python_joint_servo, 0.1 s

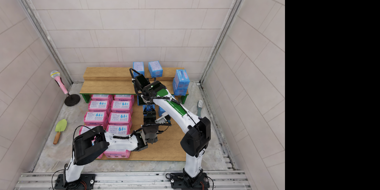R joints 36 107 108 -68 18 29, 378 -90 224, 49 -3 -87, -5 100 -6, 57. L joints -67 121 73 49 -72 89, 334 -92 201, 100 6 0, 0 2 100, 72. Camera -105 -59 860, 64 0 -77, -1 -100 -1
right.servo_j([0.636, 1.861, 1.889, -1.189, 0.312, 0.498])
right.gripper.move(0.057)
left.servo_j([-1.175, 2.111, 1.270, 0.850, -1.253, 1.558])
left.gripper.move(0.072)

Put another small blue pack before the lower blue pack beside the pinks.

right.servo_j([0.635, 1.857, 1.889, -1.189, 0.301, 0.490])
right.gripper.move(0.016)
left.servo_j([-1.174, 2.108, 1.269, 0.850, -1.247, 1.558])
left.gripper.move(0.093)
